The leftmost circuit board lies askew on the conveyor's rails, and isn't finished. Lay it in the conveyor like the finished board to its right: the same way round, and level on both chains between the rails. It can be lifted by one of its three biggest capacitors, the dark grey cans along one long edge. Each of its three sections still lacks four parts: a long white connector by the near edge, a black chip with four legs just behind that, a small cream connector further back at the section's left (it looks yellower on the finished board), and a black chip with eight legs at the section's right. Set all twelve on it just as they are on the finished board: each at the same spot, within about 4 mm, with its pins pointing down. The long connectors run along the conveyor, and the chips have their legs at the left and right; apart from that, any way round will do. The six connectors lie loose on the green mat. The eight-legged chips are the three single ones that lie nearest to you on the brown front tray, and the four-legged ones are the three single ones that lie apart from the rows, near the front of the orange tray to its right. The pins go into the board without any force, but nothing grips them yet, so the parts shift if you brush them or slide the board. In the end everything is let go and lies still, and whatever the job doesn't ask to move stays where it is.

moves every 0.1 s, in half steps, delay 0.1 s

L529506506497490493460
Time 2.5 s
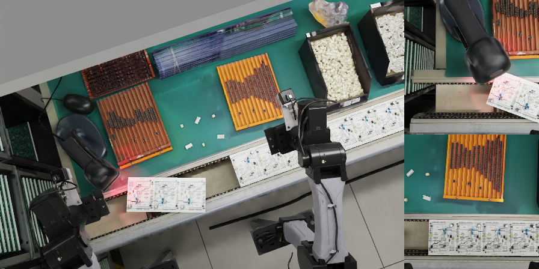C581 R547761298487589543594497535092 L417760251485589543594499533092

L559510511492480487460
L567512512490476484465
L564532501487466482485
L554546492485458482492
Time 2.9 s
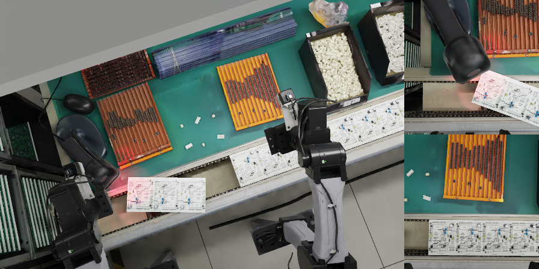C581 R547761298487589543594497535092 L426761254489590542593495535043

L554558488485458482500
L555564486485456482500
L551562485488454484500
L548556491492456487500
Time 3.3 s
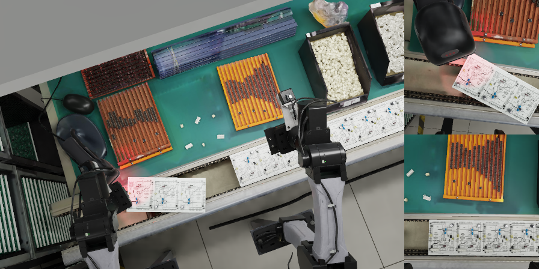C581 R547761298487589543594497535092 L436771254493595530586491549039

L544558492496456489500
L539558496497456492500
L539564496497458492500
L525542498499466494500
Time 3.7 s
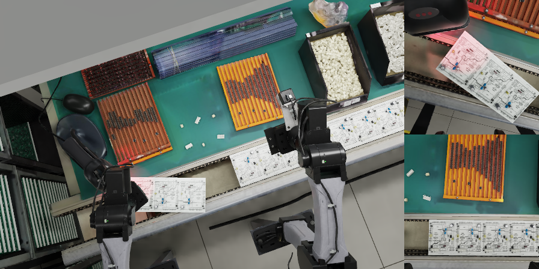C581 R547761298487589543594497535092 L445783253495598521577490564039

L524544500499466496500
L529550498499464496500
L537570493493462493500
L525552496495470495500
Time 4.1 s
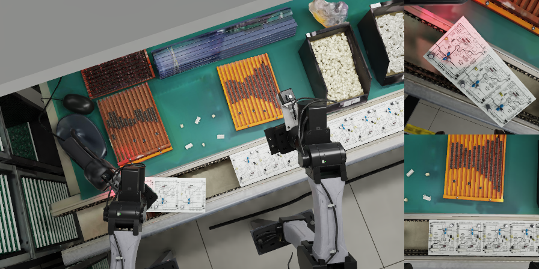C581 R547761298487589543594497535092 L450792252496598517567490574039

L520552499495466495500
L527562498493466495500
L534580491487464492500
L532588489485462492500
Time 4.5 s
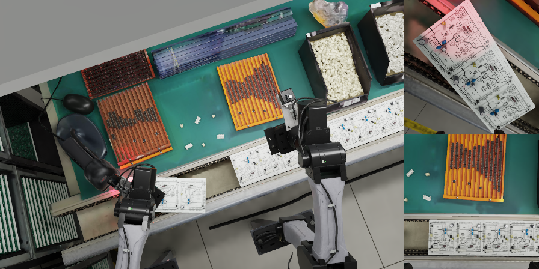C581 R547761298487589543594497535092 L455801251497599513556491583039

L528586490485460492500
L526578490487462492500
L520552491491472493500
L512544490493476493500
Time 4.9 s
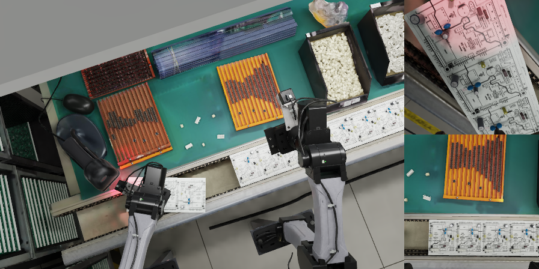C581 R547761298487589543594497535092 L458814250498600505541496591039

L506540489493478495500
L503546482489480494500
L501542480488482496500
L500530484490486497500
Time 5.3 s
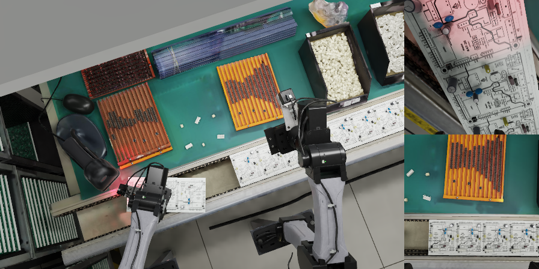C581 R547761298487589543594497535092 L459820250500600504534496594039

L498524484492488497500
L494522483492490499500
L489524480492492499500
L485522480490492499500
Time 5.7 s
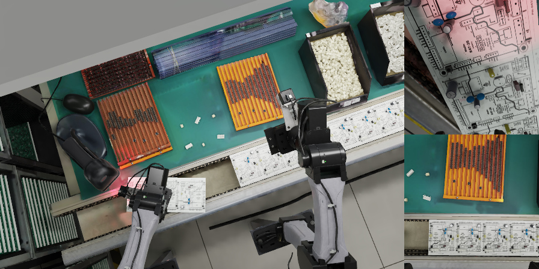C581 R547761298487589543594497535092 L459823249501600504531496595039

L485522480490492499500
L489520480490494499500
L493516481492496499500
L495512481492498499500
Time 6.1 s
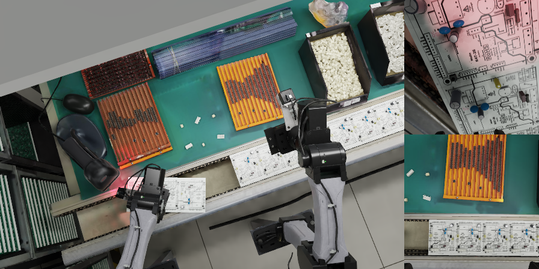C581 R547761298487589543594497535092 L458825249501600503528497596039

L495510481492498499500
L495508481492498501500
L495508481490498501500
L495508481490498501500
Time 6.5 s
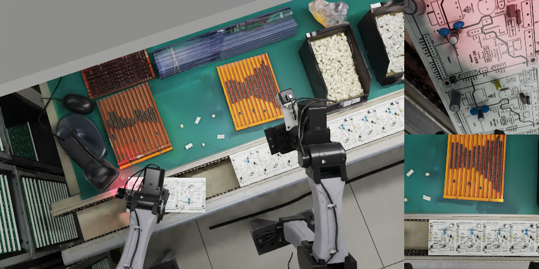C581 R547761298487589543594497535092 L458826249501600504528496596039

L497506481492498501500
L497506481492498501500
L498502484494500499500
L500500488
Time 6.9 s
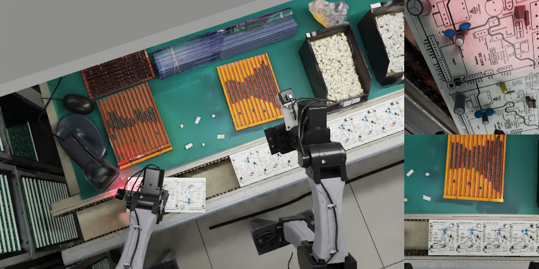C581 R547761298487589543594497535092 L457827248501600502527498596039

L499500490
L499500494
hold
hold
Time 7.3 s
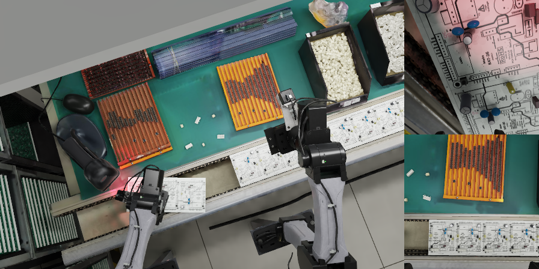C581 R547761298487589543594497535092 L457827247502600500527500596039

hold
hold
L494510499498500500500
L490518499
L488522500498500502500
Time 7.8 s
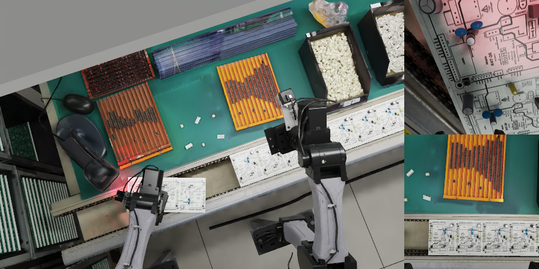C581 R547761298487589543594497535092 L456827246502600499526501596039

L493524505
L498522514
L499522518506502501500
L501520520508502501500
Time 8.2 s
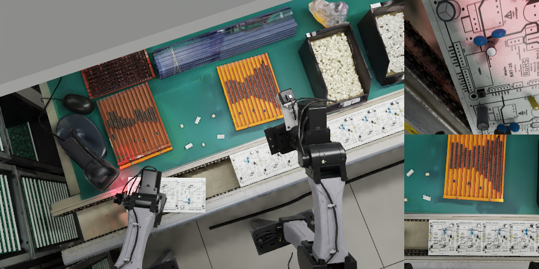C581 R547761298487589543594497535092 L455830244501600495526505597039

L501520522508500499500
L501520522508500499500
L501516520508500499500
L501512520508502501500
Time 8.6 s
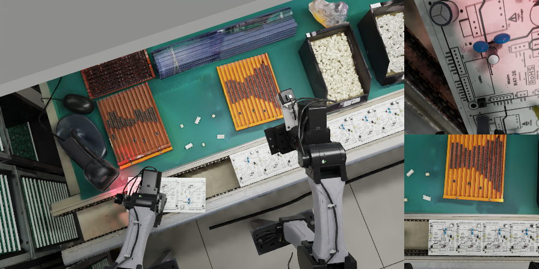C581 R547761298487589543594497535092 L455833244501600495526505597039

L501506520508502501500
L501504520508502501500
L501504518508502501500
L501504518506502501500
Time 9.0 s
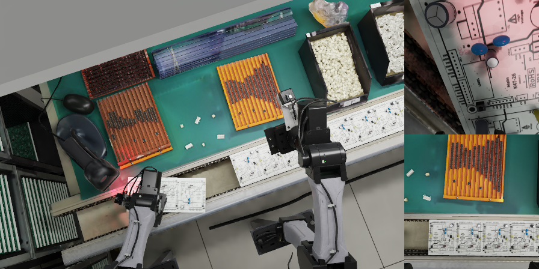C581 R547761298487589543594497535092 L455834244501600496526504597039

L500504514
L501502510
L501500508
L499498506
